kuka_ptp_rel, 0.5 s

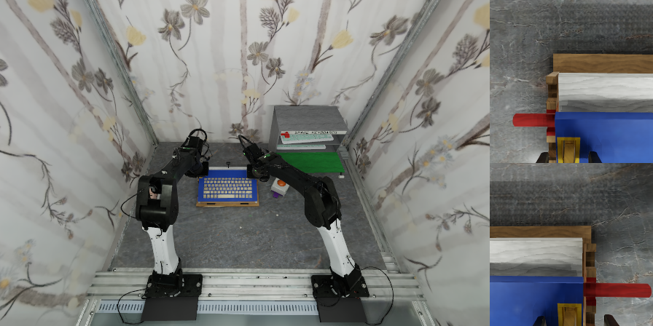R joints 37 133 115 -48 12 33, 457 -6 84, 43 6 -90, 3 -100 -6, 35. L joints -7 114 90 -45 -1 -8, 453 264 89, 33 0 -95, 2 -100 1, 25. Camera -107 61 878, 63 -1 -78, 0 -100 2

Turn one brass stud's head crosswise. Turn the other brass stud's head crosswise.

R: PTP_REL {A1 -0.01, A2 -0.29, A3 -0.16, A4 0.07, A5 0.00, A6 -0.07}
R: GRIP(34.6)
L: PTP_REL {A1 -0.04, A2 -0.04, A3 -0.18, A4 0.33, A5 -0.23, A6 -0.01}
L: GRIP(24.6)
